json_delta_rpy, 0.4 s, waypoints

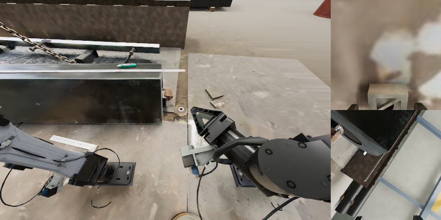R 118 -21 339, 85 50 -17, -16 54 82, 47. L 37 473 15, 0 -4 -100, 21 98 -4, 53. Camera -53 66 584, 60 1 -80, 1 -100 -1

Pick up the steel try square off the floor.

{"right": {"position": {"x": 0.0, "y": 0.0, "z": -0.1}, "grip": 0.50}, "left": {"position": {"x": 1.7, "y": -0.7, "z": -0.2}, "rotation": {"roll": -0.1, "pitch": 0.0, "yaw": -0.3}, "grip": 0.57}}
